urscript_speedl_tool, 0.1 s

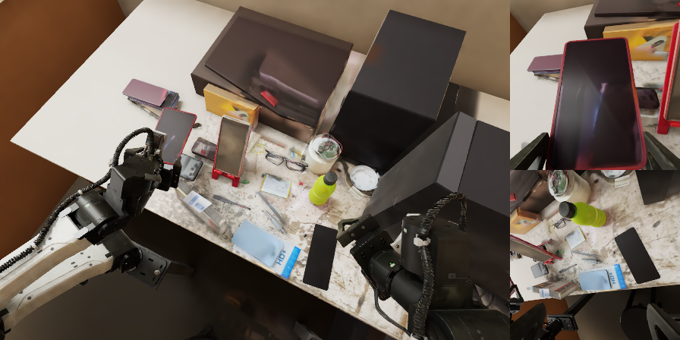R 195 518 72, -12 85 51, 58 47 -66, 94. L -243 619 309, 8 50 86, 94 24 -23, 86. Camera 794, 0 92 40, 100 0 0

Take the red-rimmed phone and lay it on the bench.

speedl(in_tool([-0.059, -0.021, 0.053, 0.04, -0.28, 0.28]), a=5) # right
rq_move(0) # right
speedl(in_tool([-0.003, 0.102, -0.102, -0.57, 0.17, 0.44]), a=5) # left
rq_move(133) # left
